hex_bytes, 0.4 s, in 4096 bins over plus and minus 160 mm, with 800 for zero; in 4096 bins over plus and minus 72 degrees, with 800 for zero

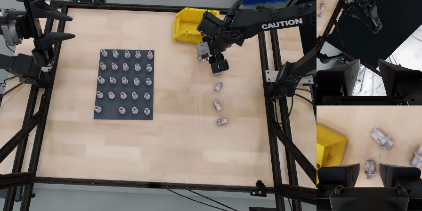R 208 737 431, -15 97 20, 28 24 -93, 35. L -204 405 304, 100 6 -5, 8 -81 58, 34. Camera 768, 1 96 28, 100 -1 0

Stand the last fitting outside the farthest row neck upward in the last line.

7E281C86D802804806F4A8008008008008008008F0
